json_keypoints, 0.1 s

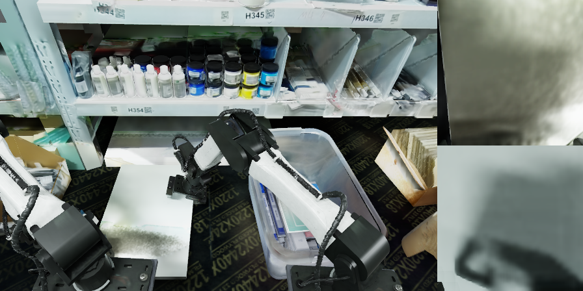R 388 137 30, 13 37 -92, 4 -93 -36, 89. L 159 352 33, 16 -40 -90, 8 -91 42, 89. Camera -210 17 844, 73 0 -68, 3 -100 3
{"right": {"points": [372.1, 92.7, 140.7, 385.6, 187.3, 50.0, 389.6, 86.0, 10.2]}, "left": {"points": [139.3, 400.4, 141.3, 163.3, 303.0, 55.9, 154.6, 401.4, 10.5]}}

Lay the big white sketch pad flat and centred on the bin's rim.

{"right": {"points": [378.6, 96.9, 145.6, 390.7, 198.8, 63.3, 399.8, 102.3, 15.9]}, "left": {"points": [138.2, 395.8, 141.7, 161.6, 294.6, 60.8, 152.6, 390.0, 11.0]}}
